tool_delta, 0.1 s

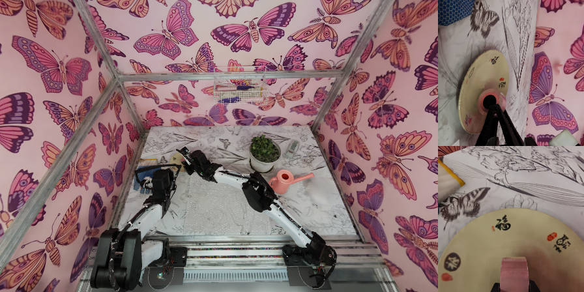R -201 851 572, -69 45 56, 63 0 78, 18. L -258 776 461, -15 46 88, -8 -89 45, 17. Camera 895, -1 78 63, 100 1 0

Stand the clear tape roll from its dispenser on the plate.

R500500502500501500482 L500499500501500500501
